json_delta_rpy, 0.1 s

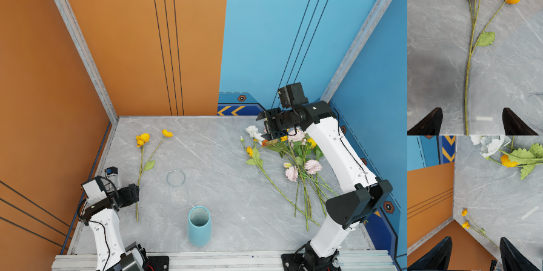R 410 -142 289, 49 35 -80, -76 -27 -59, 60. L 247 373 99, 67 -12 -73, 12 -96 27, 70. Camera -124 96 880, 64 -2 -77, -2 -100 1

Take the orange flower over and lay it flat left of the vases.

{"right": {"grip": 0.64}, "left": {"position": {"x": 0.4, "y": -0.1, "z": 0.1}, "grip": 0.75}}
